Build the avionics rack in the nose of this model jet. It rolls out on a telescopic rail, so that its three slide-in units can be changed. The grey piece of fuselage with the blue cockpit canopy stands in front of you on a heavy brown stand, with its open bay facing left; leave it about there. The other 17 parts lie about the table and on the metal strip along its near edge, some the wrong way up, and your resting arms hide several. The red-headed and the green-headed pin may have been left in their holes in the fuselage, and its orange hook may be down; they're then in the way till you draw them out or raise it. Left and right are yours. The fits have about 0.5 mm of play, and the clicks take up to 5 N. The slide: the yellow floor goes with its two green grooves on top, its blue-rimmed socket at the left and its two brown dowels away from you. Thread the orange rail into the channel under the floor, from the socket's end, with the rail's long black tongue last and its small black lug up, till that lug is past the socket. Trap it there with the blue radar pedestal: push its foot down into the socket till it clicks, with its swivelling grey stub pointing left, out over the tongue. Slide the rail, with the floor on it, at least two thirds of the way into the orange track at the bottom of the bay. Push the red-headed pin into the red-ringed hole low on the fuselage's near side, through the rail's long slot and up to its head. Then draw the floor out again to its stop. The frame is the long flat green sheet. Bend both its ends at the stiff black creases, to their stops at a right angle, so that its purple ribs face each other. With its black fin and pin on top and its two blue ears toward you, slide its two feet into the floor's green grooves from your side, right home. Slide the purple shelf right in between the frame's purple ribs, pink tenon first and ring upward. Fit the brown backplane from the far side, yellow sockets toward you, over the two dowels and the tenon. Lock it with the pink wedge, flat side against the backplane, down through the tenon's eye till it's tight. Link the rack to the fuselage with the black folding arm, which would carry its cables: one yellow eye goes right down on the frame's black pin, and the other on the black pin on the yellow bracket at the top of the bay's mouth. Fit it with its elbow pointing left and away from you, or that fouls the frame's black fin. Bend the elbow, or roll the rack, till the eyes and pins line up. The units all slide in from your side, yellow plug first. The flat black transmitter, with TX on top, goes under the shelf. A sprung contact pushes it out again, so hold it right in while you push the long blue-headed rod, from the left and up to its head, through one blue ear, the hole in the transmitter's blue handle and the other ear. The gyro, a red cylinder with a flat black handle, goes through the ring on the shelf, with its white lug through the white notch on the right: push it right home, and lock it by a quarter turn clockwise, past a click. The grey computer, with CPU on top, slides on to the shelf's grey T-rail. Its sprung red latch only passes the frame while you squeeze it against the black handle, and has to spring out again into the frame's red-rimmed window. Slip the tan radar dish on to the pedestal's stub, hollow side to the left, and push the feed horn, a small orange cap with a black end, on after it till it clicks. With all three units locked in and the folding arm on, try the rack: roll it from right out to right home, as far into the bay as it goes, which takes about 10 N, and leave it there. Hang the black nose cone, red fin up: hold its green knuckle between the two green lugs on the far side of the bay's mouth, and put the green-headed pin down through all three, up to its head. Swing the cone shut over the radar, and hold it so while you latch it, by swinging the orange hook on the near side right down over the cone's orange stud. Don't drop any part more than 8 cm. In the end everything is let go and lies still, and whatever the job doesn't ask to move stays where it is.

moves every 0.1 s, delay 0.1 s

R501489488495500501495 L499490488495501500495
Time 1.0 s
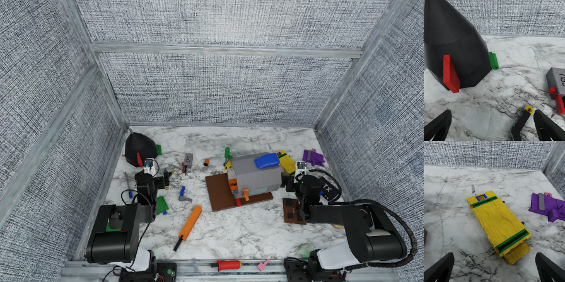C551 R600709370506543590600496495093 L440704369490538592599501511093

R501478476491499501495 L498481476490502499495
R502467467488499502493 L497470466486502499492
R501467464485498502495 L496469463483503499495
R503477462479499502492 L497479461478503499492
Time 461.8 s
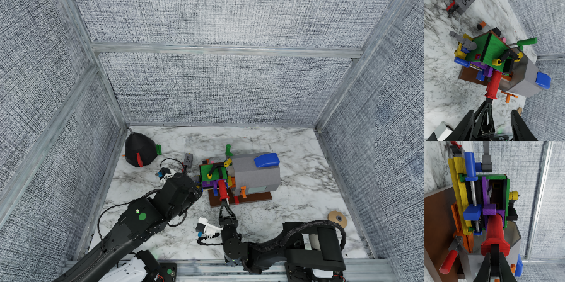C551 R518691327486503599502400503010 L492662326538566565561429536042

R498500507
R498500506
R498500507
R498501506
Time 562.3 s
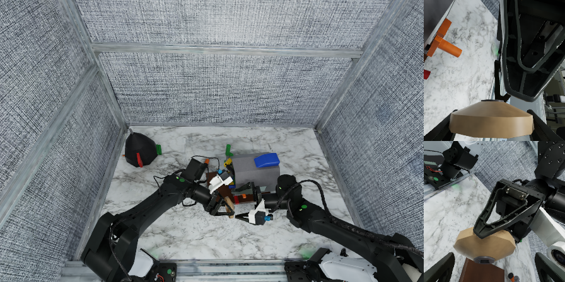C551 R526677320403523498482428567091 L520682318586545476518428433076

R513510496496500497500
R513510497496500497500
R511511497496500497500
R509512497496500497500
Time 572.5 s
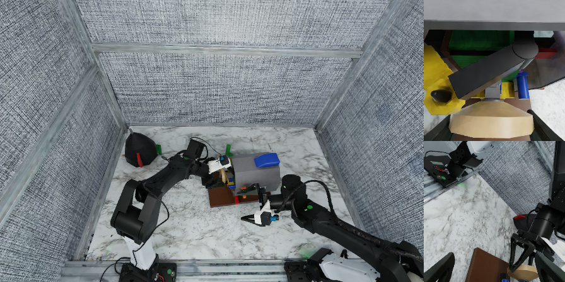C551 R530679319403525497480431570091 L516695358577564510515498401076

L506496500502501498500
L508495499502502497500
L507495499502502497500
L507495499503502497500
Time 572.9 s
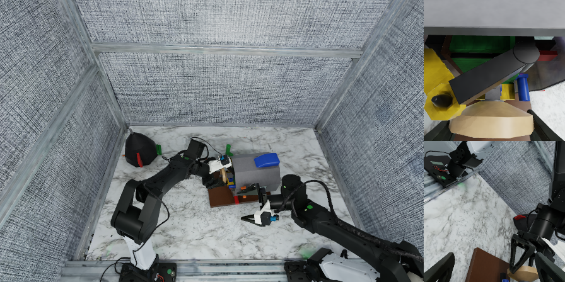C551 R530679319403525497480431570091 L517695358577563510515498401076

L507495499503502497500
L507495499503502497500
L507495499503502497500
L507495499503502497500
L507495499503502498500
L507495499503502498500
L503498500501501499500
L500500501499499500500
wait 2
L500500501500500500516
L500500501500500500516
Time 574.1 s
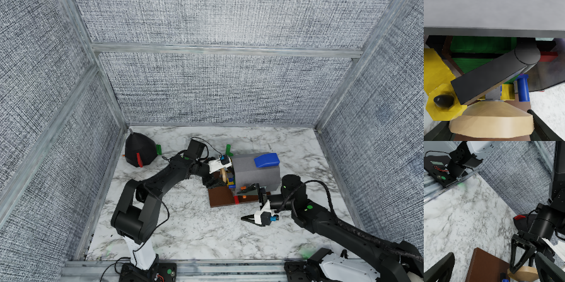C551 R530679319403525497480431570091 L517695358577563511516498401079

L500500500500500500510
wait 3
L492496498
L485490497
L480485496
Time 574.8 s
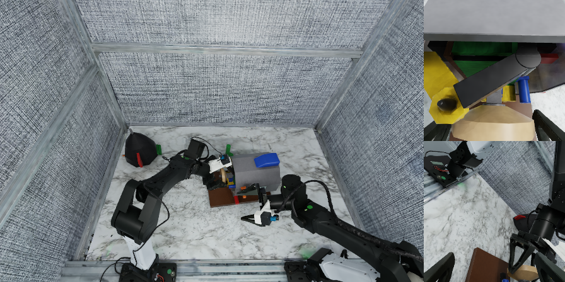C551 R530679319403525497480431570091 L517695359577563511515498401091

L476479495
L482478494
L490480492502502498500
L497484492502503498500
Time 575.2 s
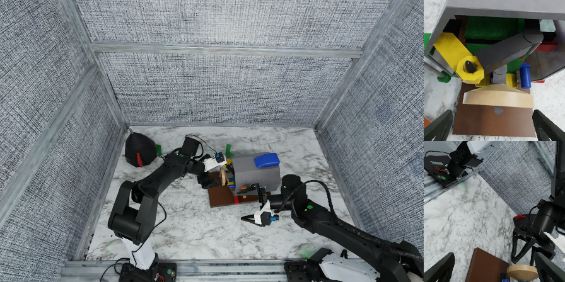C551 R530679319403525497480431570091 L511693359575565511518497402091

L498488493501503498500
L498488494501502498500
L499488494501502497500
L499489495502502498500
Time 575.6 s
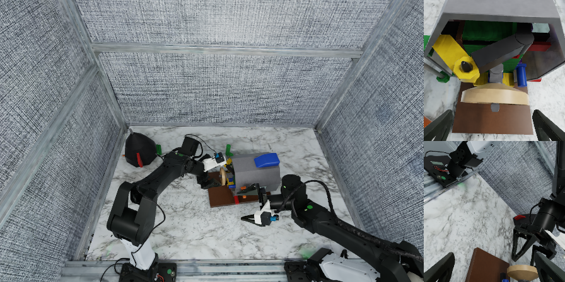C551 R530679319403525497480431570091 L511692358575565510516496401091

L499491497
L498497499
hold
hold
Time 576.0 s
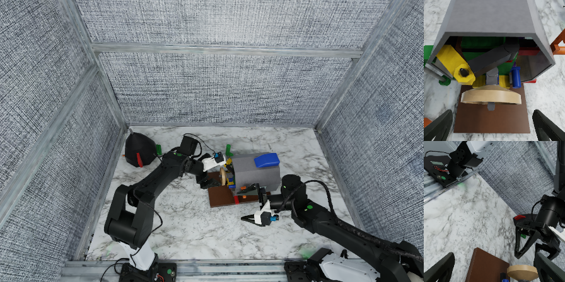C551 R530679319403525497480431570091 L511689357577563510515498401091

hold
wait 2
L486500507497486503495
L471500514495473506495
L459502523494461509495
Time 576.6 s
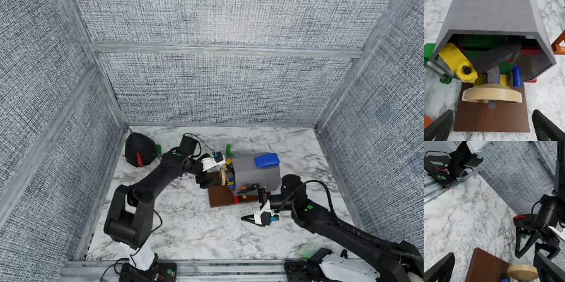C551 R530679319403525497480431570091 L509689358576564512519497402089

L455506529493455511495
L466521541493452511495
L474535550494450510495
L485551558495450508495
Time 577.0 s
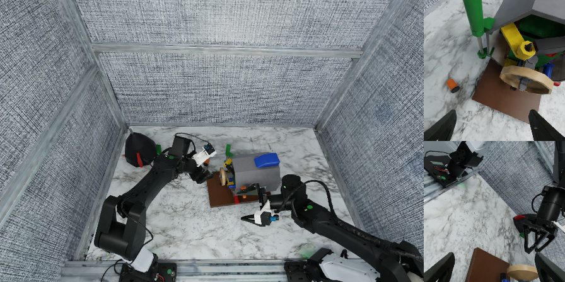C551 R530679319403525497480431570091 L498688366558572539559495420081

L494563564496450507495
L494574559498451506495
L490571556502453505495
L489539544507464503495
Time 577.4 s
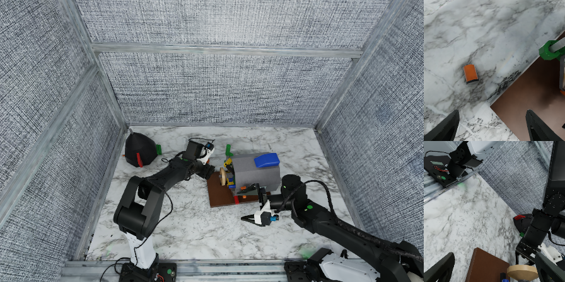C551 R530679319403525497480431570091 L499710377536580548584495446075

L490512532509476501495
L494492524510485500495
L496496515507490501495
L497499511505493501495
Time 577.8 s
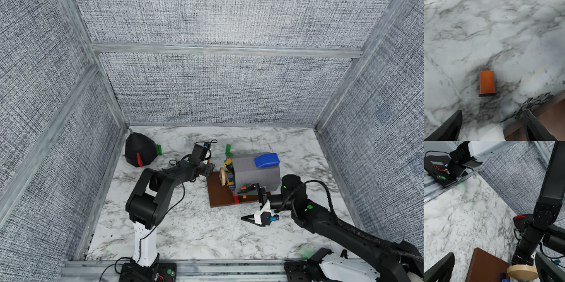C551 R530679319403525497480431570091 L497716384524579556593497464068

L498500509504495501495
L498501507503496501495
L498503504502497501495
L499503502501499501495
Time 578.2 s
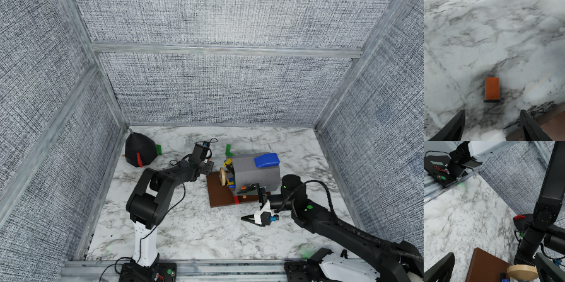C551 R530679319403525497480431570091 L497715386521577560595498468061

L500502500500500501495
L500502499499500501495
L500502499499500501495
L500501499499501500495
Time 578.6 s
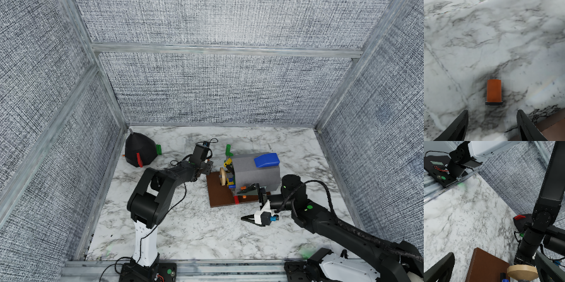C551 R530679319403525497480431570091 L497716387520576561595500469054

L500501498
hold
L499501498
L499501498
hold
L500501498
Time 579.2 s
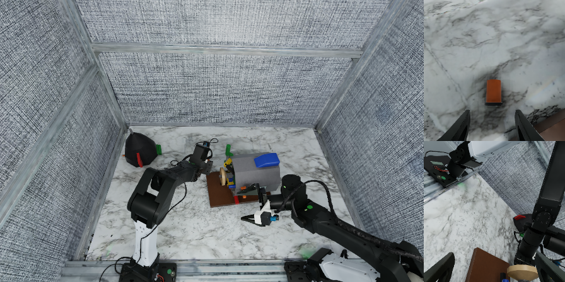C551 R530679319403525497480431570091 L497716387520577561595499469051

L501501498
hold
hold
hold
